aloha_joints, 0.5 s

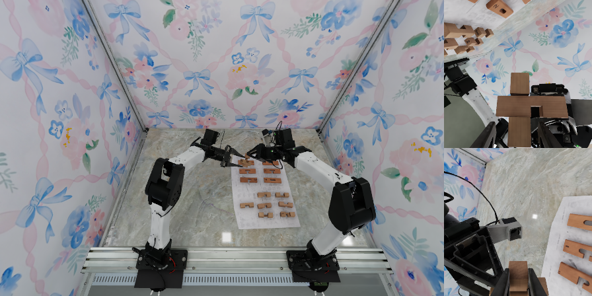R joints 19 98 75 -20 -35 31, 405 -68 185, 38 73 -57, 21 -66 -72, 18. L joints -23 119 87 -17 72 -102, 373 -25 172, -18 -96 -23, 83 -28 49, 41. Camera -123 67 879, 63 0 -78, 0 -100 1
[-0.394, 2.071, 1.526, -0.298, 1.264, -1.787, 0.44, 0.325, 1.709, 1.300, -0.349, -0.613, 0.549, 0.19]

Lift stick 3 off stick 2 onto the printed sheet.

[-0.393, 2.074, 1.530, -0.297, 1.264, -1.774, 0.18, 0.325, 1.709, 1.300, -0.349, -0.613, 0.549, 0.04]
